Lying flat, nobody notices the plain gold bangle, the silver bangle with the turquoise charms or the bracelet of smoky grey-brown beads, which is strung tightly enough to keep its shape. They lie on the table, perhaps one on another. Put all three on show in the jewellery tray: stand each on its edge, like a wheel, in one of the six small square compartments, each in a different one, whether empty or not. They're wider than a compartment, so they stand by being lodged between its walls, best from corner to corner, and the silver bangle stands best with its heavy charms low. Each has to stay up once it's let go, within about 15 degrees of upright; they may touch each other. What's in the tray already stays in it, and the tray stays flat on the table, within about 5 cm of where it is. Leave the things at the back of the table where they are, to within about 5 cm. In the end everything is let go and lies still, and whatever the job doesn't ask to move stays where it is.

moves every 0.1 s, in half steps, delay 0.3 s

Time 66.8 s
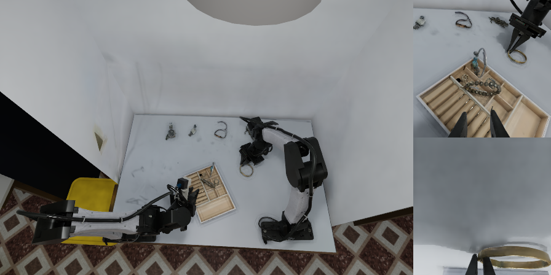C562 R538744347464590477557502418004 L488719312548546575588476459021

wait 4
R499482504
R498464510
R496438517
R492414526
R493408524509500504497
R493406517511500505497
R494422515513500506497
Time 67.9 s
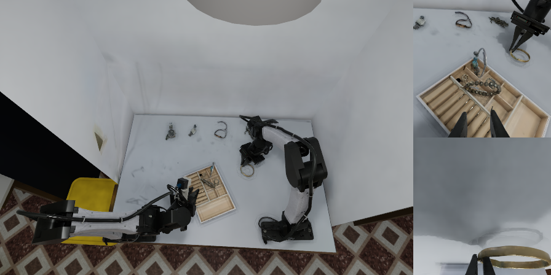C562 R539741346466590473557497418004 L488719312548546575588476459021

R493438520515500506497
R493454517514500505497
R495460514511500505497
R494460515511500505497
R494460515511500505497
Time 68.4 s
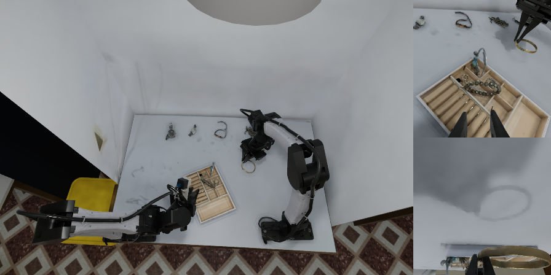C562 R539733347466590473557496418004 L488719312548545575588476459021

R495464514511500505497
R497478508507500505497
R499492502
hold
hold
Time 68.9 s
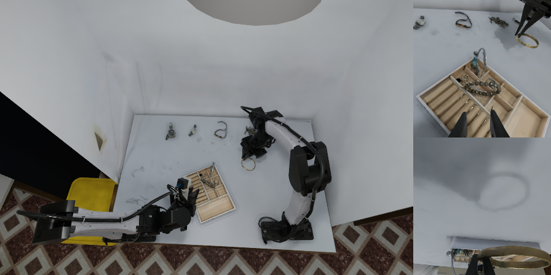C562 R538728348465591477557501418004 L488719312548545575588476459021

hold
R495490494507494505497
R490482486513490509497
R484478474523482516497
R478482462527474521497
R473492454528470522497
R472496453527468524497
R473498452527468524497
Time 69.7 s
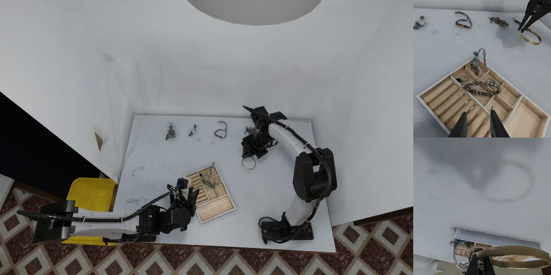C562 R537724348462591485560512421004 L488719312548545575588476459021

R473500452527466524497
R471502450527466524497
R471502450529466525497
R471504448529466525497
R471504448528466522497
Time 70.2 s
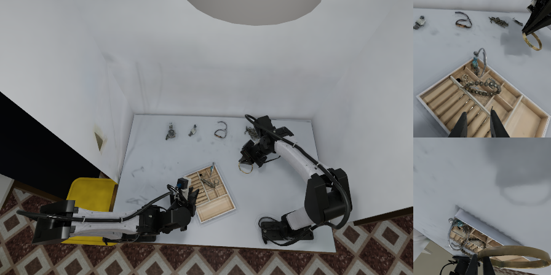C562 R533721342450586499569539439004 L488719312548545575588476459021

R471506448528466522497
R473506449528466522497
R474508447527466524497
R472510446527464524497
R473510444528464522497
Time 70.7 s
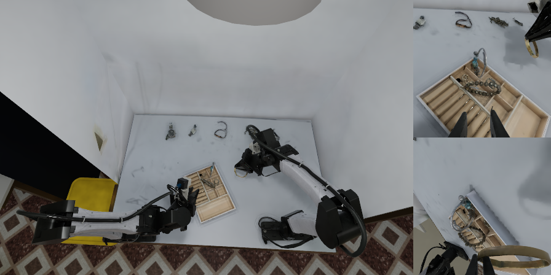C562 R528720335437577508570562465004 L488719312548545575588476459021

R472512443528464522497
R473512444528466522497
R474514443527466521497
R477516442527466521497
R476516444527464521497
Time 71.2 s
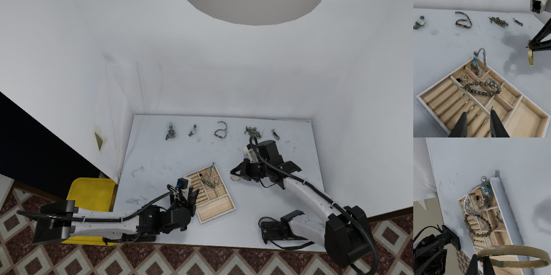C562 R523719328423563513563577496004 L488719312548545575588476459021

R477520442527464521497
R478522441528464520497
R479524439528466520497
R480524442528466520497
R489524453514474512497
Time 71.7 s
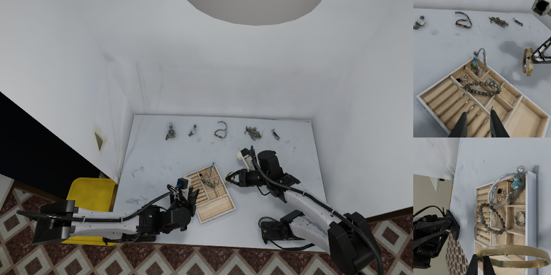C562 R518719322412547511548583527004 L488719312548545575588476459021

R492532455510476507497
R491532457513478509497
R491534457513476509497
R499536460503482502497
R500536466502484501497
